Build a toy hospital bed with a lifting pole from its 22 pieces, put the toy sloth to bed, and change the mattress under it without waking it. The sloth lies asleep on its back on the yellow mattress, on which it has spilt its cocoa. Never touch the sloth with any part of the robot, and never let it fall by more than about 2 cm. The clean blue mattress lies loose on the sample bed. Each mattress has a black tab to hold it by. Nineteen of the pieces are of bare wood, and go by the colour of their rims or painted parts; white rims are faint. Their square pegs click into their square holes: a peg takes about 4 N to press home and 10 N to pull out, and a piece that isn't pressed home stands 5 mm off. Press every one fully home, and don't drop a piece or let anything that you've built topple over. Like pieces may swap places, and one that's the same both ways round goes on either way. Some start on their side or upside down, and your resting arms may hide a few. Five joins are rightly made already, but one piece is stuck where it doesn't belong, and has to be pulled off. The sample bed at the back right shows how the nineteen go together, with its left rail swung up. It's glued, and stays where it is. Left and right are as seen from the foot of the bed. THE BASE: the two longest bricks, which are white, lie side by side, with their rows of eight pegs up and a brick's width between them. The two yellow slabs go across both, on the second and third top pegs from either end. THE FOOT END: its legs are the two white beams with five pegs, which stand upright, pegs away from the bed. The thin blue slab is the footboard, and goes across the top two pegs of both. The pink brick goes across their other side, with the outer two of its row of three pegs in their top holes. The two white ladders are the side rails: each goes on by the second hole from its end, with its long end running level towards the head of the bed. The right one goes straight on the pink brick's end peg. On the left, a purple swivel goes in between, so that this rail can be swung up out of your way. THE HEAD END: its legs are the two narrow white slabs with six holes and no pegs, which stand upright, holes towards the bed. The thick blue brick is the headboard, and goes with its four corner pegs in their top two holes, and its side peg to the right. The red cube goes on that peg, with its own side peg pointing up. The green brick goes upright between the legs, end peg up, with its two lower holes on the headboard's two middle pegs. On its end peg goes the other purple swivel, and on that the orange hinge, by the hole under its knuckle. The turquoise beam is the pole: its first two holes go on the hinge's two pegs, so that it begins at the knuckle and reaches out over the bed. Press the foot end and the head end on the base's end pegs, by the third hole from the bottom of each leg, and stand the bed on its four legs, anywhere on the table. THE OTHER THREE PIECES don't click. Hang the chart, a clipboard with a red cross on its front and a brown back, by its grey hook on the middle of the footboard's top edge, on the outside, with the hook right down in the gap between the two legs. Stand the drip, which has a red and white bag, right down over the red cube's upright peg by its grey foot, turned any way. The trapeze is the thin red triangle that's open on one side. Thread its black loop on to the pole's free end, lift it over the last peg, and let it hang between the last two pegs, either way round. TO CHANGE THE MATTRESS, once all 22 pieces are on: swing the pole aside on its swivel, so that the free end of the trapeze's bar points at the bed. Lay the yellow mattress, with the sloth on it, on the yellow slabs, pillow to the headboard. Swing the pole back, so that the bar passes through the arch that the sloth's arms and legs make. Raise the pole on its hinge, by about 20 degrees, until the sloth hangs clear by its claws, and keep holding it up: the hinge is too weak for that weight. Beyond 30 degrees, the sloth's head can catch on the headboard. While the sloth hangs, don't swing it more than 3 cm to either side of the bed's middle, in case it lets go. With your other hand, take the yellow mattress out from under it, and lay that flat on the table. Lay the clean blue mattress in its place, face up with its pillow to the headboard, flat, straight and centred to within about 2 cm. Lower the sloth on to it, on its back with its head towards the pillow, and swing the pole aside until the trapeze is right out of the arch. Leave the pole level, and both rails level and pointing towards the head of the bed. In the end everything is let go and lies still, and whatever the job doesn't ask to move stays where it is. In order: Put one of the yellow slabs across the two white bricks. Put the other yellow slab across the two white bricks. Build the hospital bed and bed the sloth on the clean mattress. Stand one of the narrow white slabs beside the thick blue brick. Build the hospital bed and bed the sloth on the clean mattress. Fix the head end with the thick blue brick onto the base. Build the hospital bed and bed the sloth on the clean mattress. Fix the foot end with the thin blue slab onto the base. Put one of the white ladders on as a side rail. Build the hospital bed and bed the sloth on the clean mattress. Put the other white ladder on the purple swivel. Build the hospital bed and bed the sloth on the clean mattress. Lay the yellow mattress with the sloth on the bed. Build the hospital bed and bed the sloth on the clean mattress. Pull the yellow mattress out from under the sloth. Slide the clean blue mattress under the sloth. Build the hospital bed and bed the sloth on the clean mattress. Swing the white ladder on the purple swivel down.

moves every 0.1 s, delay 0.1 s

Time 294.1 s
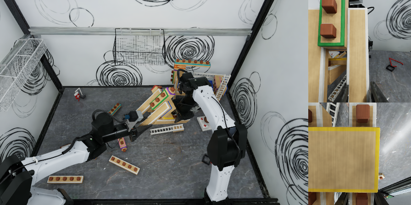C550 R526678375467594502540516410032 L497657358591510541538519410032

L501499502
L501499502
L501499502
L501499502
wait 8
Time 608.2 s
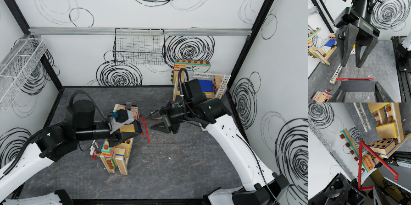C550 R497637344414551506542576450036 L487633336589535529523520405042

R506465525524482507500 L492503530488483507490
R506468530527481508500 L487499538485477507490
R509469533530481510500 L480496548483471508490
R511468534533482511500 L476498553482467509490
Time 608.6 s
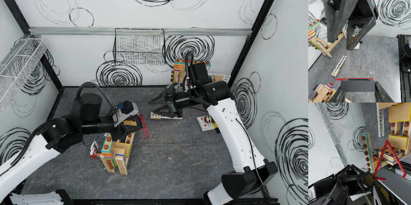C550 R499627355410544505542588476036 L487634344582544536534513407042

R515471536536483512500 L472502556481464509490
R517475537538483512500 L468506556481463509490
R519487540539485510500 L463509554482462509490
R519497543540486509500 L460510553484462508490
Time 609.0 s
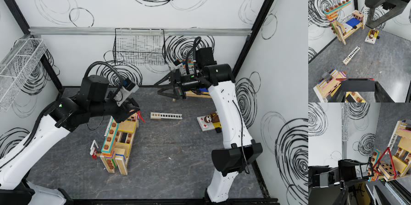C550 R504619371406533505534593514036 L482633363565556552561504420042

R510523535530489504500 L461513552487463506490
R500541528521490499500 L462515553490465505490
R489555508507493494500 L471526540494474503490
R480558495500494491500 L480534528498482501490
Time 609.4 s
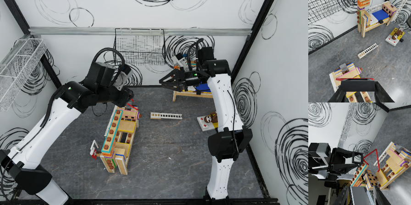C550 R507628383405530504529587540036 L474637380543565562582500443042

R479561480494496488500 L485539507499489500490
R481551470496497487500 L487533494500493500490
R488539465499498488500 L486510485503494498490
R491535465499498489500 L488493481505495497490
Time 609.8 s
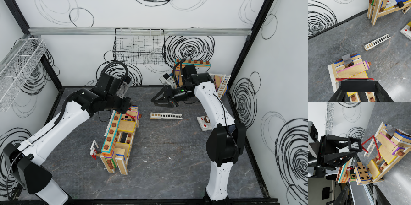C550 R500652376409540492536588531036 L470656381533574559587501450042

R495532469498499491500 L491485487505496497490
R497532472496499491500 L494487492504497497490
R499525477497500493500 L495491498503497498490
R500518481498500494500 L494495499501497499490
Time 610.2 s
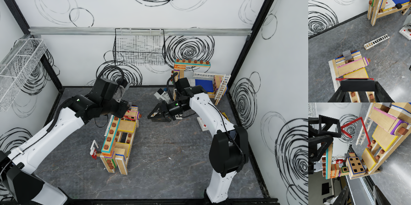C550 R497665364413548485543586527036 L469655378534571562587501451042

R501507488500501496500 L494493498501497499490
R502499495501502498500 L494492498501497499490
R502495499502502499500 L495492498502497499490
R502494499 L494492498502497499490
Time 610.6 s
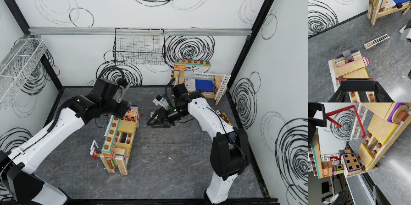C550 R497669360415550484545585526036 L469655378534571562587501451042

R503494499 L494492498502497499490
R503494498 L494492498501497499490
R503494498 L494492498501496499490
R503494497 L494492498501496499490
R503494497 L494492498501497499490
